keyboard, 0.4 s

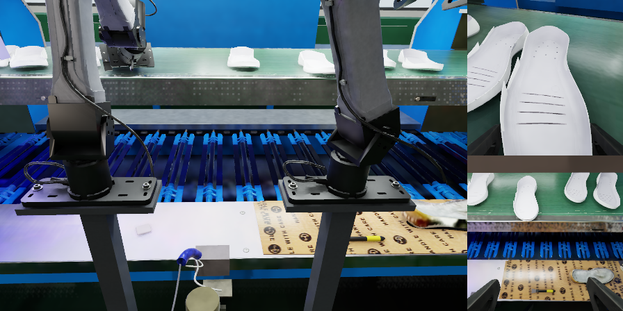R 352 0 622, -5 57 82, 100 1 5, 92. L -316 166 909, -43 38 82, 89 1 46, 89. Camera 192, 1 46 89, 100 -1 0

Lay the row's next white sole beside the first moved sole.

L> d56 r3 w4 e6 x7
